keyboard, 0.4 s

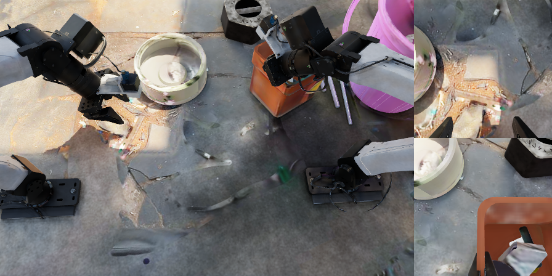R 160 625 474, -36 80 49, 82 2 57, 5. L -202 636 355, 48 87 -9, -11 -4 -99, 62. Camera 781, 1 92 40, 100 -1 0

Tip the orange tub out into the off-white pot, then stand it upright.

R> f2 s2 k1 x5 L> x1
